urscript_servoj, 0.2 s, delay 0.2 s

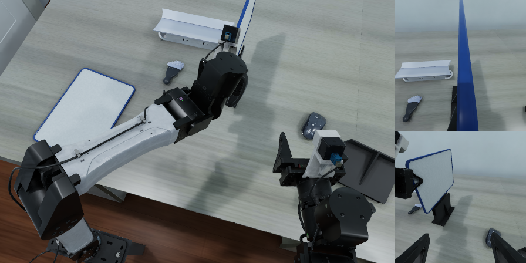R joints 9 45 35 1 -6 -1, 318 -183 286, 95 25 -16, 26 -97 0, 76. L joints -36 104 86 -7 -30 -14, 484 3 271, 93 -6 -36, -6 -100 0, 6. Camera 60 -33 807, 38 10 -92, 26 -96 0
servoj([0.1489, 0.7832, 0.6072, 0.0104, -0.1133, -0.0209]) # right
rq_move(49) # right
servoj([-0.6230, 1.8097, 1.5063, -0.1255, -0.5216, -0.2360]) # left
rq_move(239) # left

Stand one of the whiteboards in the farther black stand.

rq_move(47) # right
servoj([-0.6278, 1.8079, 1.4856, -0.1082, -0.5244, -0.2411]) # left
rq_move(255) # left
